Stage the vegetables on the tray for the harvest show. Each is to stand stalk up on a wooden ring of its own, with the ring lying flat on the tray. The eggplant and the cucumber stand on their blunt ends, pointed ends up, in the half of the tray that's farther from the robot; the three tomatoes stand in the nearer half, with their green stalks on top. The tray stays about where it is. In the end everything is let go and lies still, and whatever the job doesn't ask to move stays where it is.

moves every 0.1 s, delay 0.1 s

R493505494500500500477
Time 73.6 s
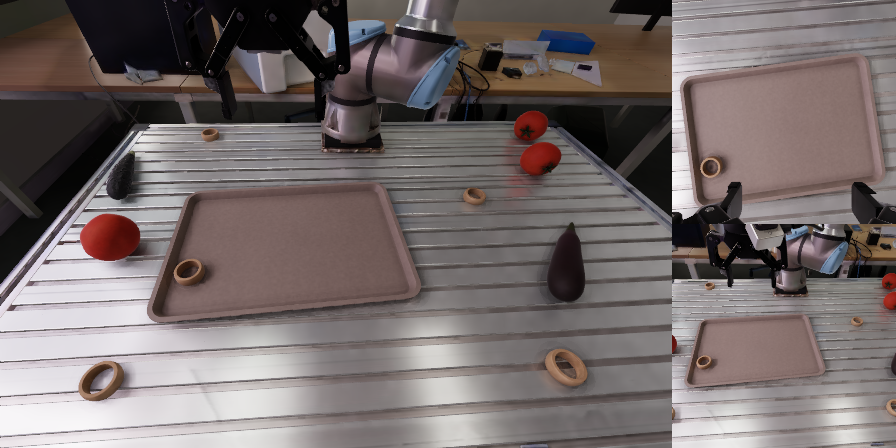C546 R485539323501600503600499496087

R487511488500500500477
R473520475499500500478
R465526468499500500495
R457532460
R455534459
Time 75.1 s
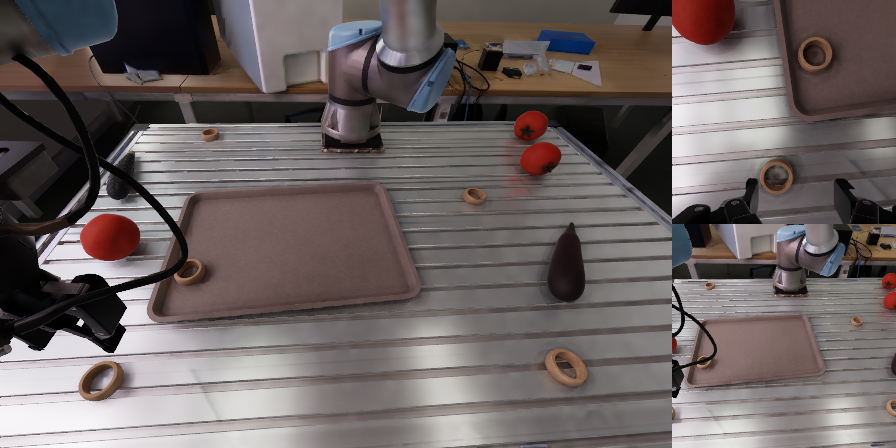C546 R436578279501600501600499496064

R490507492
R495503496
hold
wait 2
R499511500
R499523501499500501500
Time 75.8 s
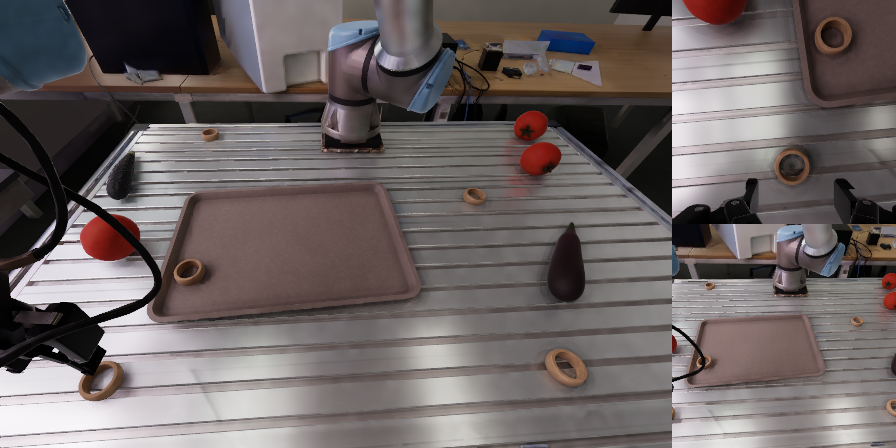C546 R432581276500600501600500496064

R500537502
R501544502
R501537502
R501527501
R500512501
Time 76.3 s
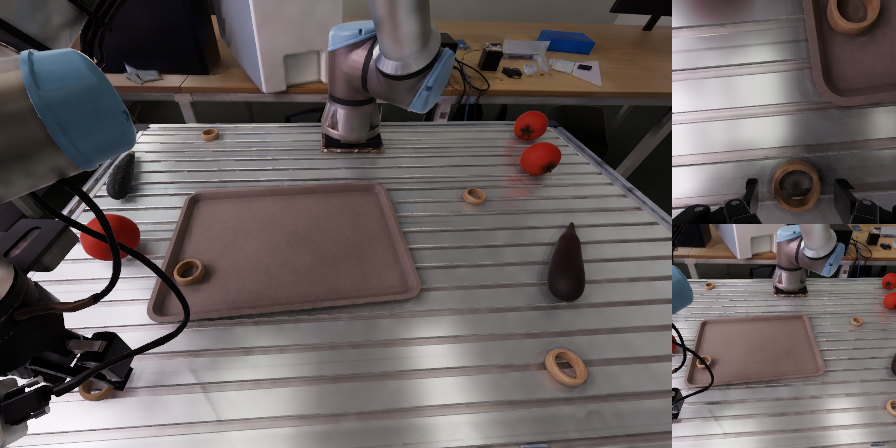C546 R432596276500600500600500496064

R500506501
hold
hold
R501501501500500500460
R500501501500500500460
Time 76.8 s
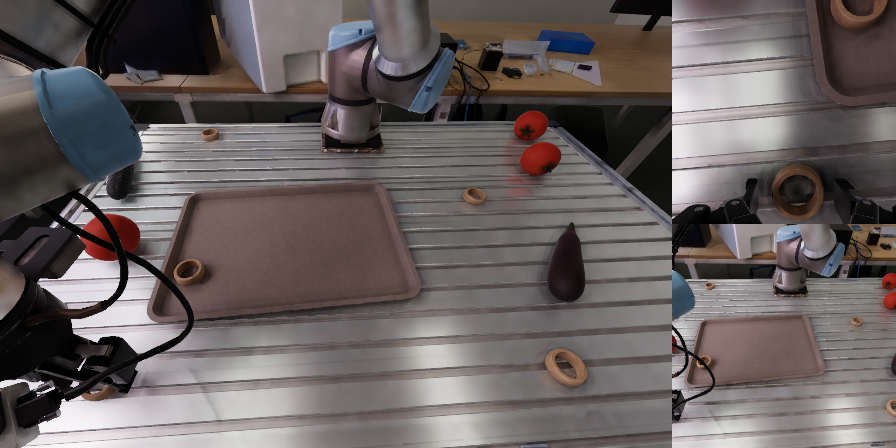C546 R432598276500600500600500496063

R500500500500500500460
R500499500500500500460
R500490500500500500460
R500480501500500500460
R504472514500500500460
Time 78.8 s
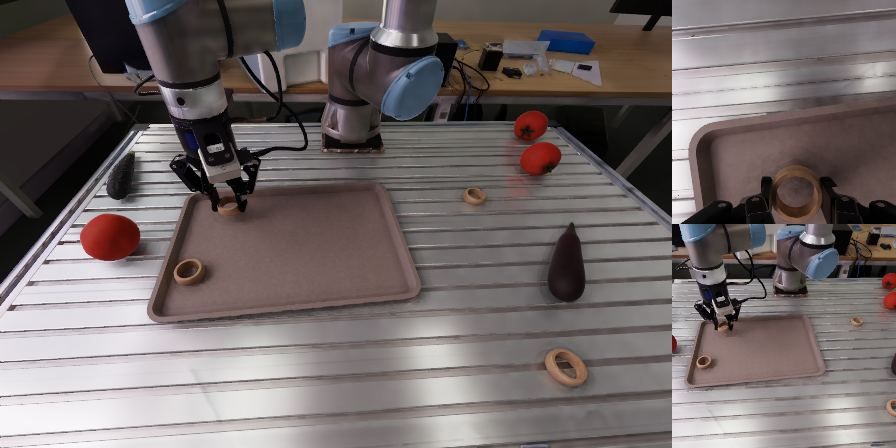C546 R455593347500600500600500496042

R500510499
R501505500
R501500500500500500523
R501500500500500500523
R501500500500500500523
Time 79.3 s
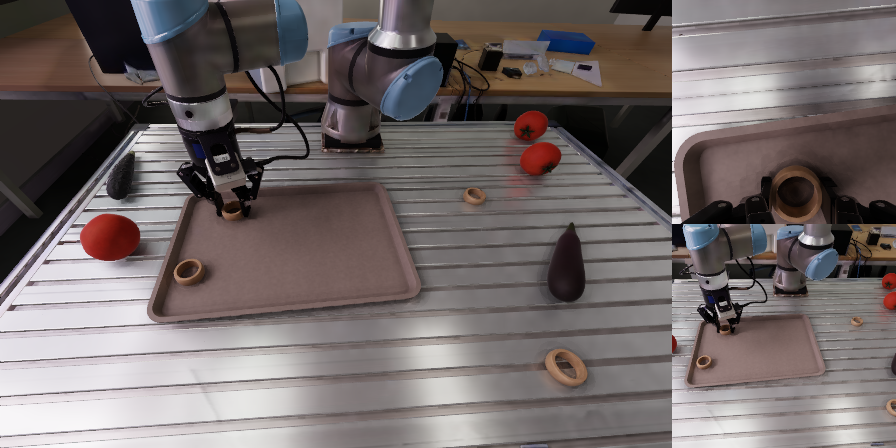C546 R455597348500600500600500496046

R501500500500500500514
hold
hold
hold
R499491501
R499482502
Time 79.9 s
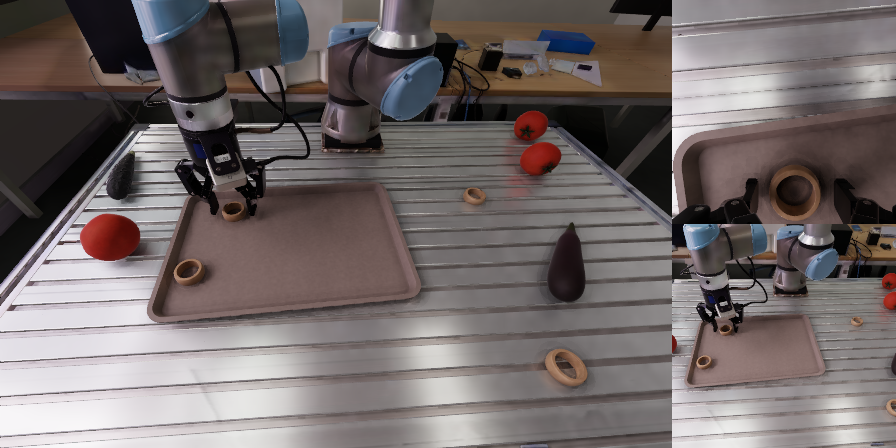C546 R455597348500600500600500496064

R491475517
R484475532
R475479552
R472483560
R469488567
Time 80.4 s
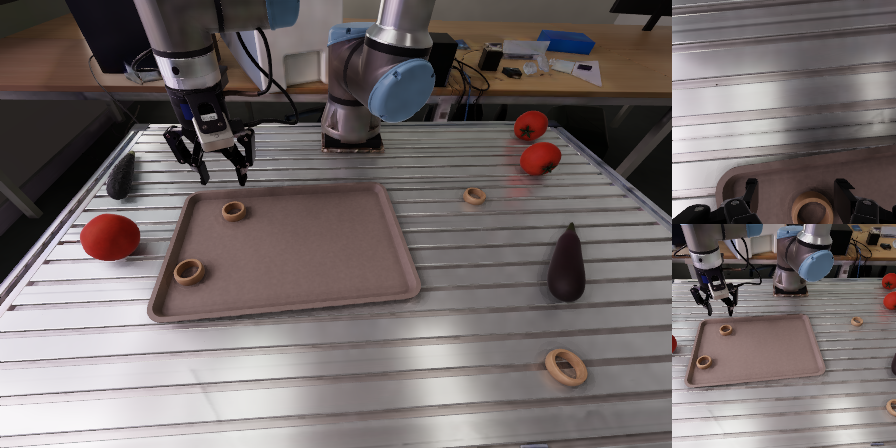C546 R449587361500600500600500496064

R469490566
R470493567
R470494567
R470494567
R469494567
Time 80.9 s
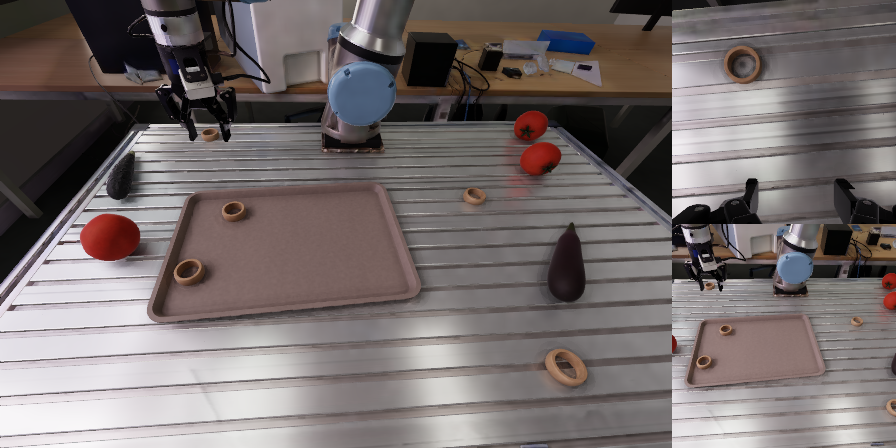C546 R436583392500600500600500496064

R471494561
R474495555
R482496539
R486497528
R494499513
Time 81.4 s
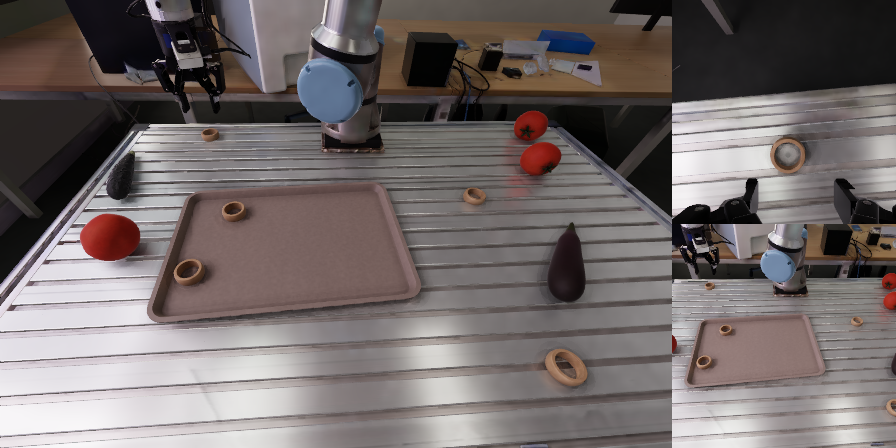C546 R425581416500600500600500496064

R497499506
hold
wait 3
R499511501
R499523502
R500538502
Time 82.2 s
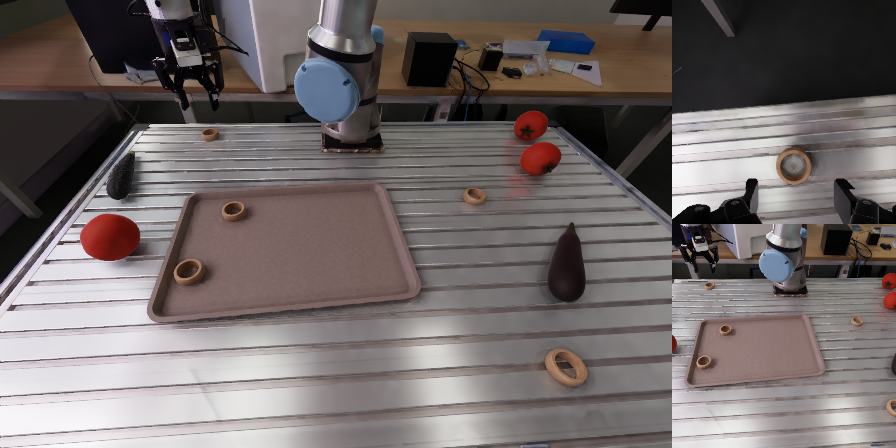C546 R423582419500600500600500496064

R501544501
R501537500
R501527500
R500512500
R501506500
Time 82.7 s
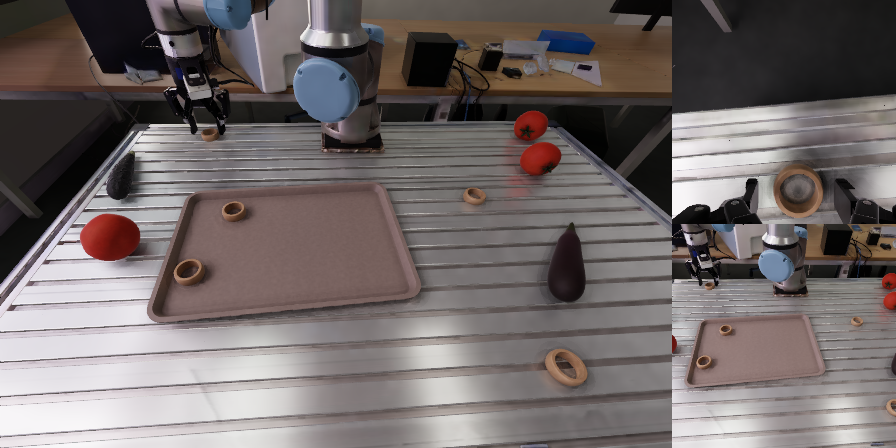C546 R423597419500600500600500496064

hold
hold
R501500499500500499460
R501500499500500499460
R500500500500500500460
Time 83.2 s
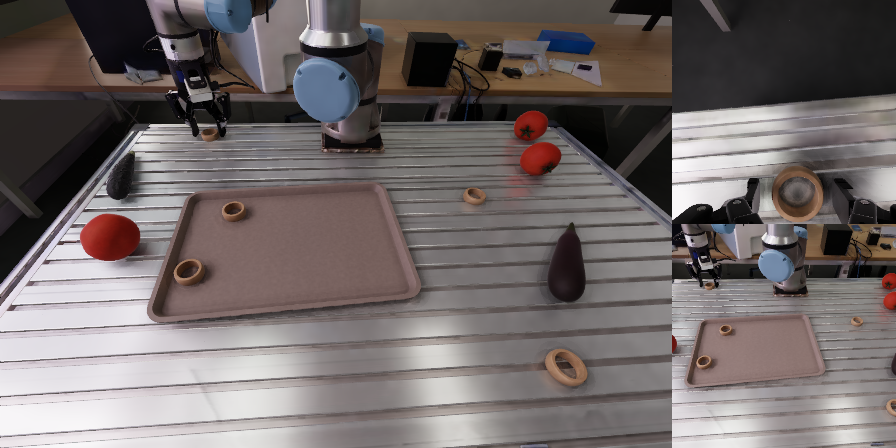C546 R423598419500600500600500496053

R499500500500500500460
R500490500500500500460
R502480498500500500460
R511472488500500500460
R520472476
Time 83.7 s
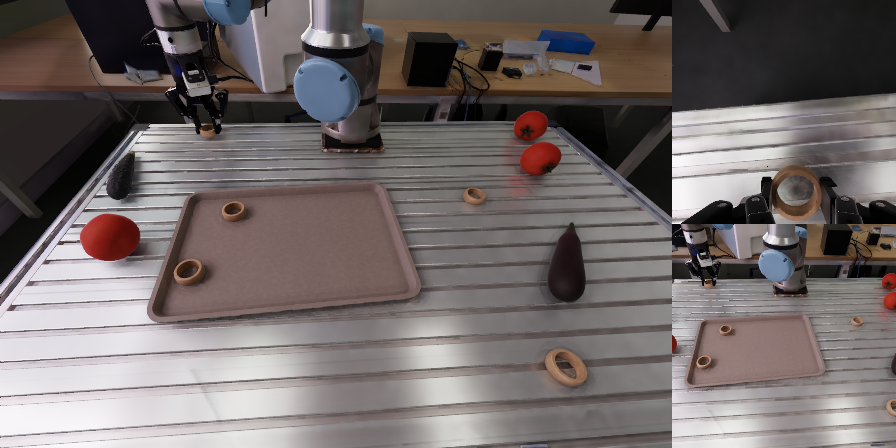C546 R424594418500600500600500496041

R534478459
R543485450
R549493444
R549496444
R550499444
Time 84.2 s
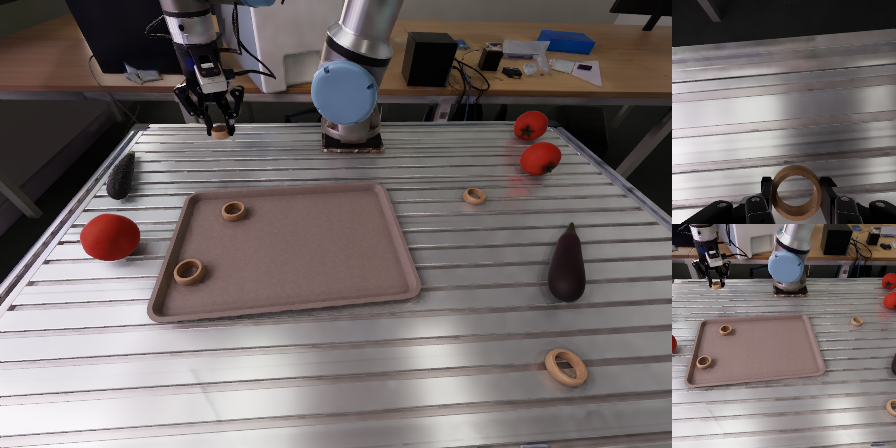C546 R441586399500600500600500496041

R550500444
R550500444
R549501444
R549502445
R549504445
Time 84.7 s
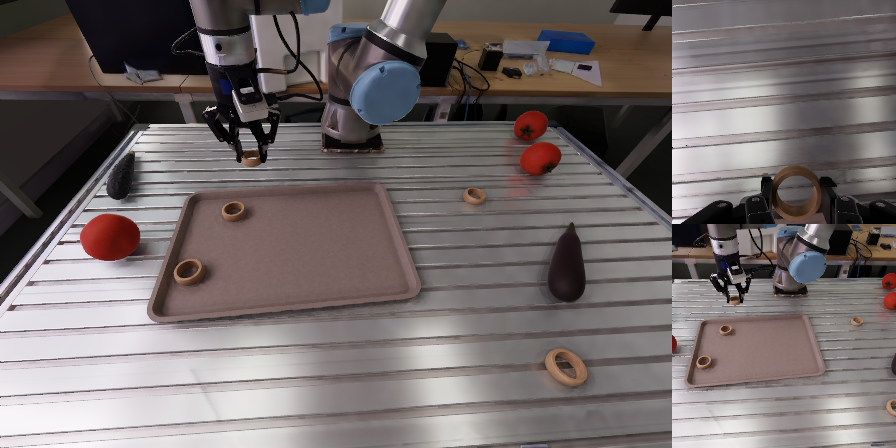C546 R463586372501600500600499496041

R546507446
R545511447
R534519460
R525524471
R511523487
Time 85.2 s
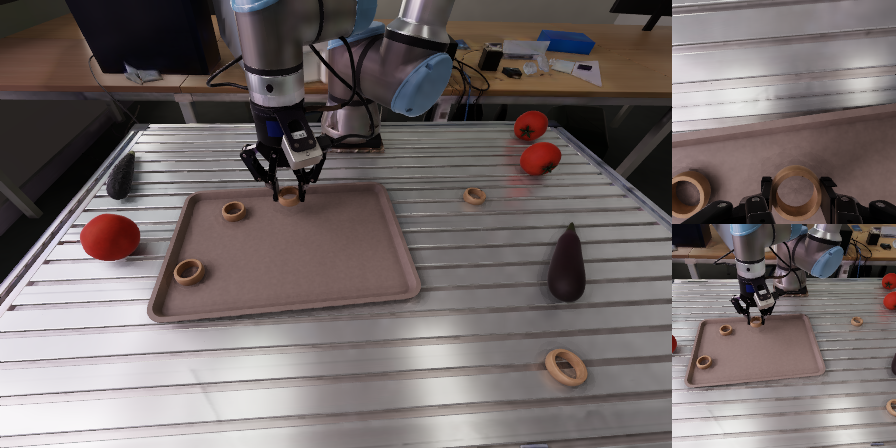C546 R482591350501600500600499496041

R505519495
R500510501
R500505501
R500501501500500500523
R500501501500500501523
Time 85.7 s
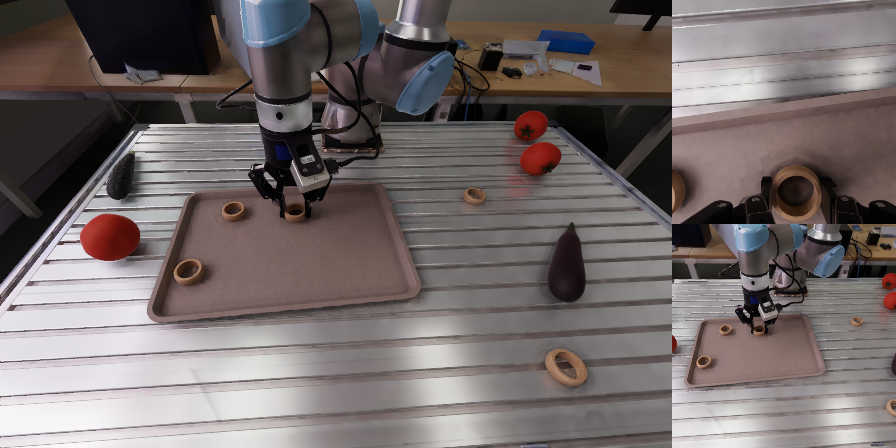C546 R484597348501600500600499496041

R500501500500500500523
R500500500500500500515
hold
hold
hold
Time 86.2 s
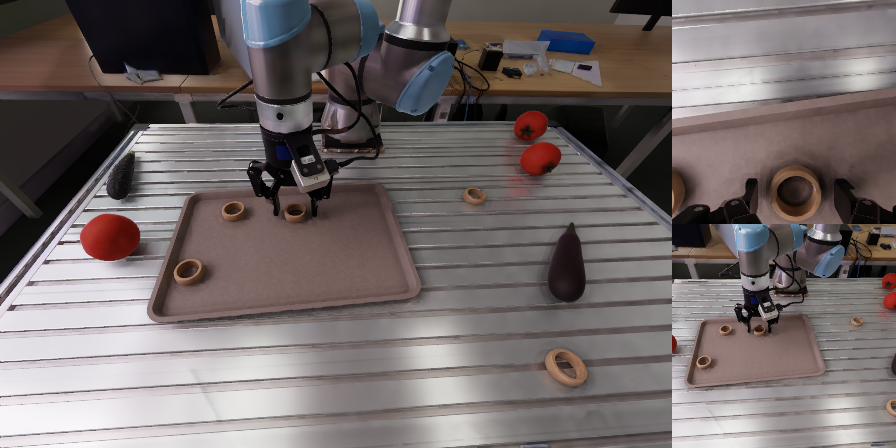C546 R484597348500600500600500496064

hold
R501491500
R503482500
R520475503
R536475506
R557480509
R566485511
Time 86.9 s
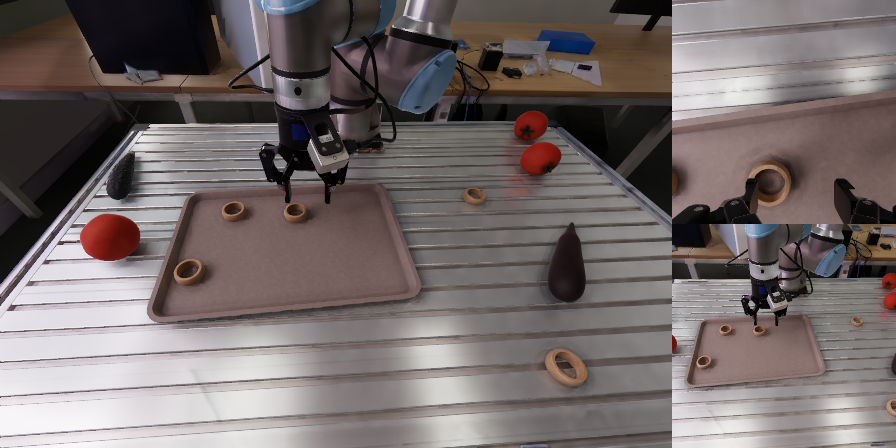C546 R492589349500600499600500496064

R573490512
R573492513
R573494513
R573495513
R573495512
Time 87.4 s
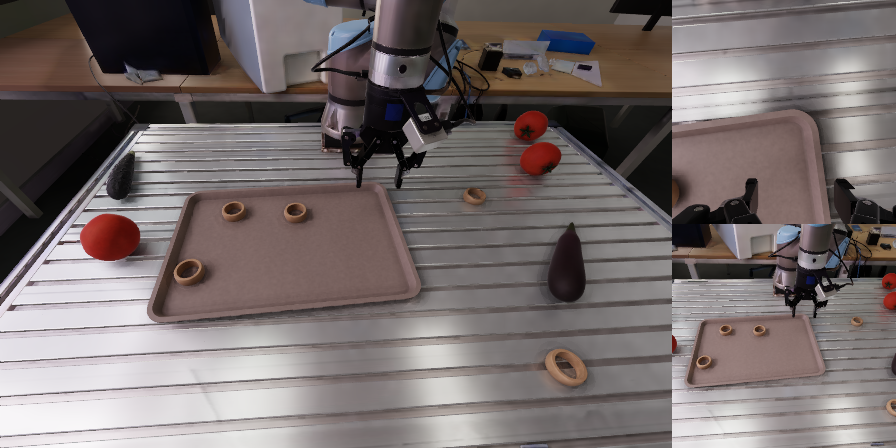C546 R525584354500600499600500496064

R573495512
R573495512
R573494512
R567495510
R560496510
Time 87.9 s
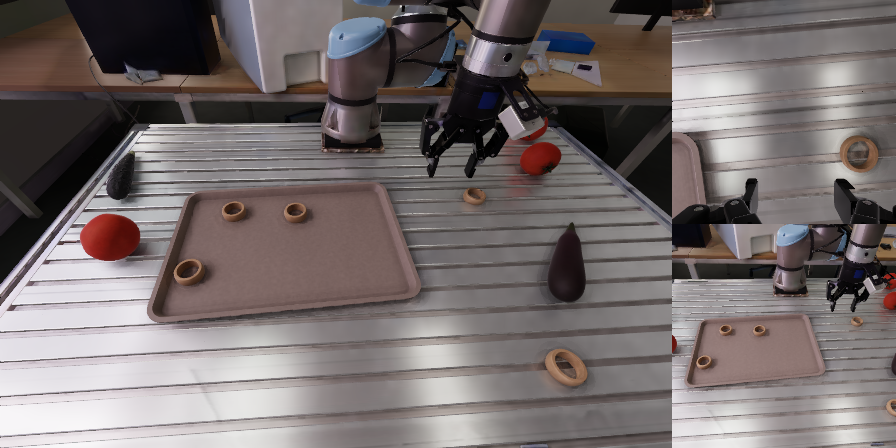C546 R558582359500600500600500496064

R543497507
R531498505
R514499502
R506500501
hold
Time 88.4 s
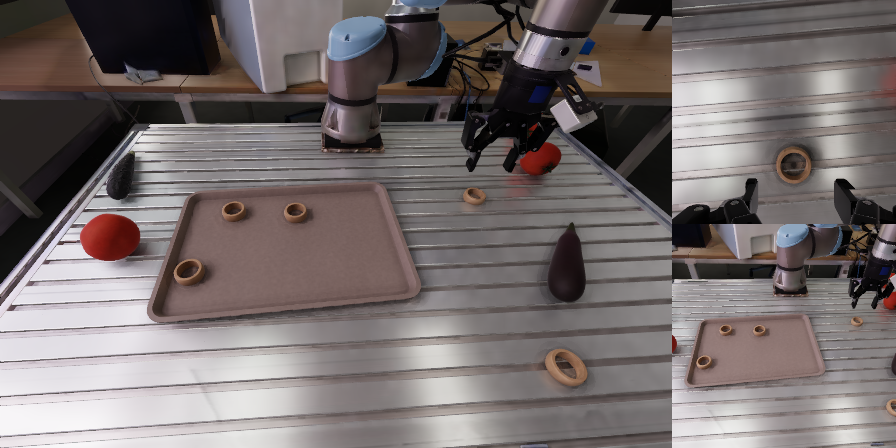C546 R574581361500600500600500496064

hold
R500511500
R501522501
R500538503
R500543503
R500537503
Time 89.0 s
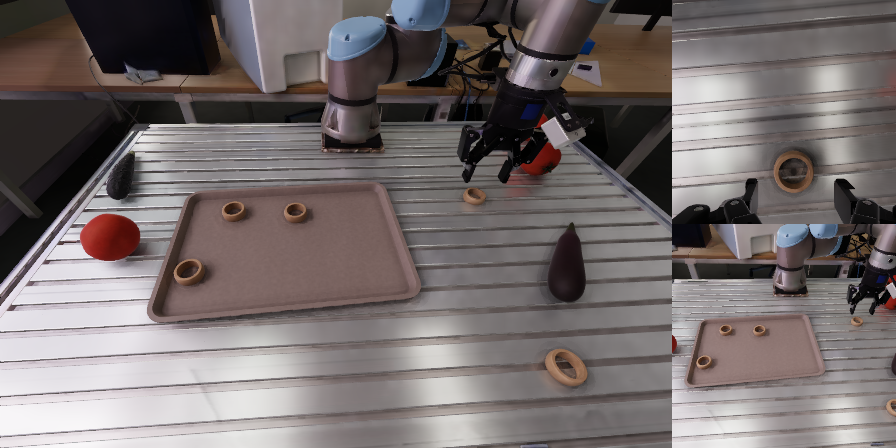C546 R574589361500600499600500496064

R500526502
R500512501
R499506501
hold
hold
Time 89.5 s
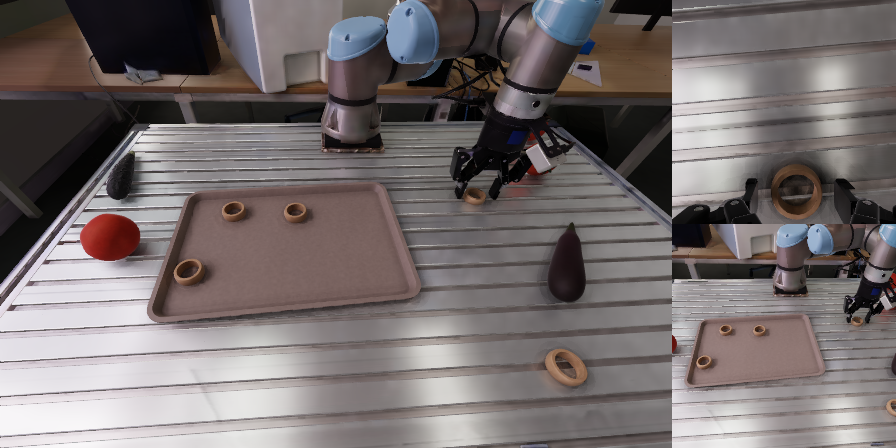C546 R574598362500600499600500496064

R500501501501500500460
R500501501501500500460
R500501501501500500460
R500500499500500500460
R499490499500502500460
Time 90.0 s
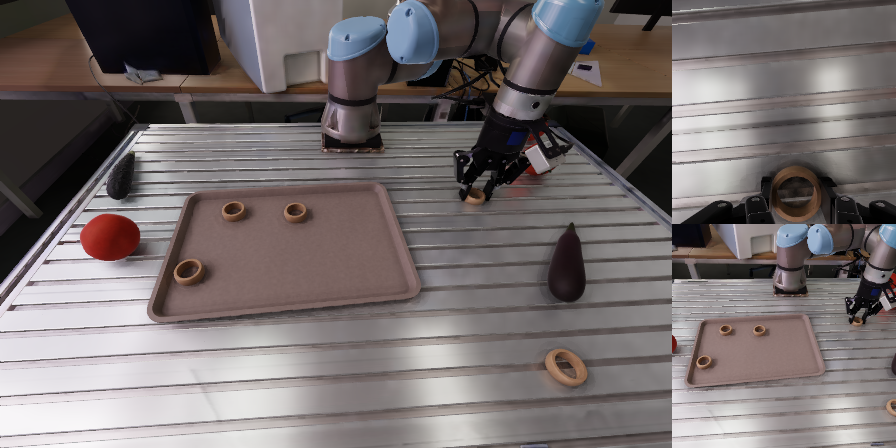C546 R574598362500600500600500496041

R499480499500503500460
R485471497500507500460
R471472495500510500490
R449478491500513500490
R439485490500514500490
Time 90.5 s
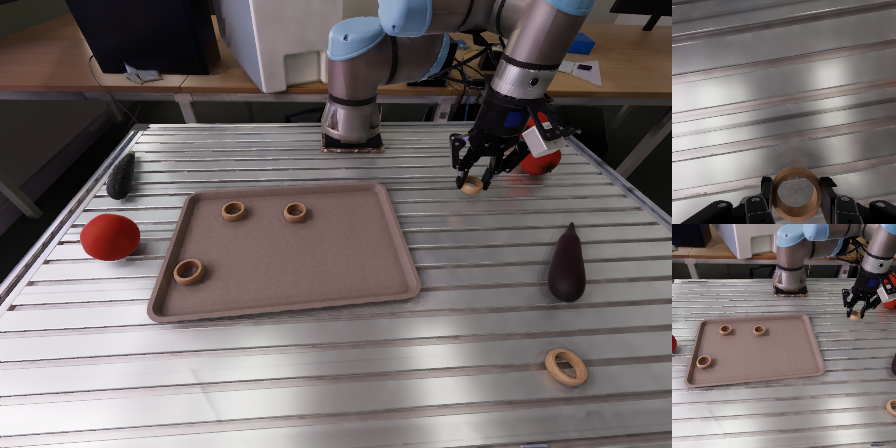C546 R567589360500600500599500487041

R431493488500515500490
R431496488500515500490
R430501489500514500490
R431502489500514500490
R433508489500514500490
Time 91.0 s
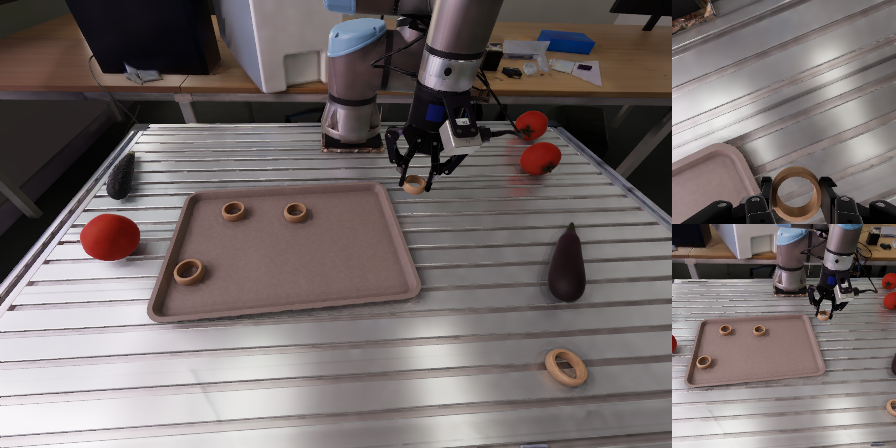C546 R536586355500600500593500464041

R436512489500514500490
R452520492500511500490
R466525495500509500490
R486524499501505500490
R494520500
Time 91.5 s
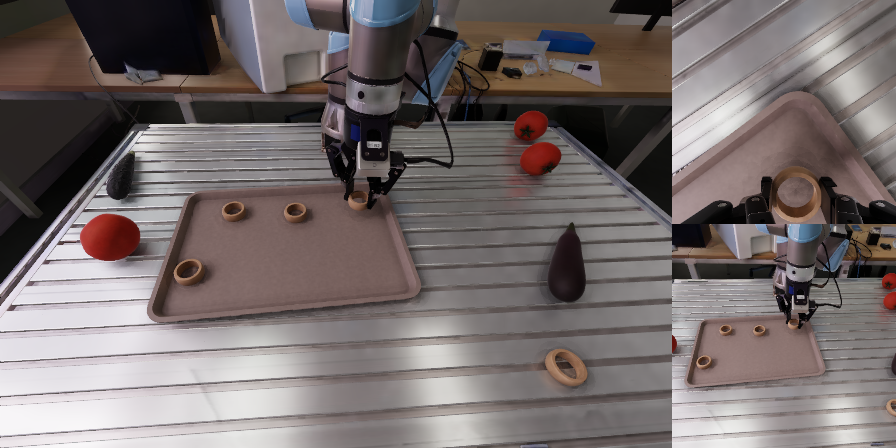C546 R513593351500600500585500448041

R501511501
R500505501
R500500501500500500523
R500500501500500500523
R501501501500500500523
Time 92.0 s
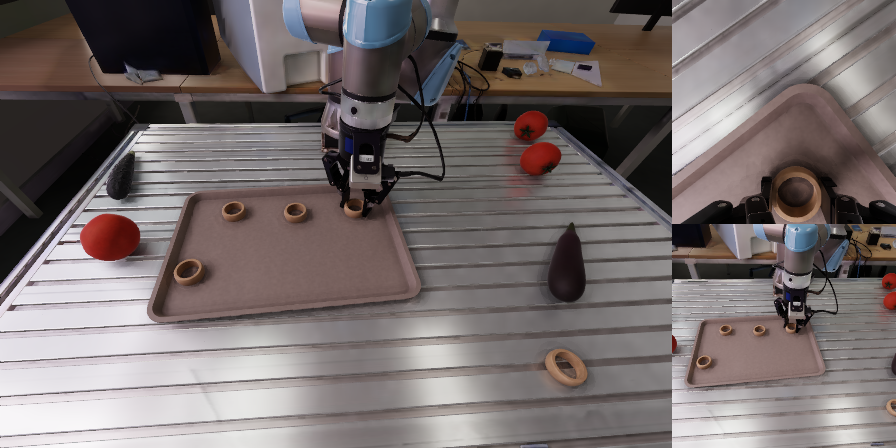C546 R512597351500600500585500447046

R501500500500500500515
R500500500
hold
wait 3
R501490498
R503481497
